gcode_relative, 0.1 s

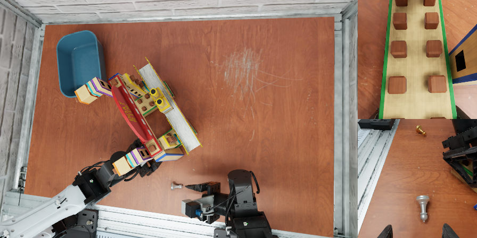R 136 -121 67, -4 89 -45, 100 3 -1, 51. L 264 2 24, 42 -54 -73, -77 -64 3, 63. Camera 318 -181 696, 9 17 -98, 7 -98 -17

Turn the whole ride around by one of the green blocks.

T1 G91 G1 X0.0 Y0.0 Z0.0 A0.0 B0.0 C0.0 S52.2
T2 G91 G1 X1.6 Y-2.1 Z0.1 A-0.1 B0.1 C1.1 S22.3
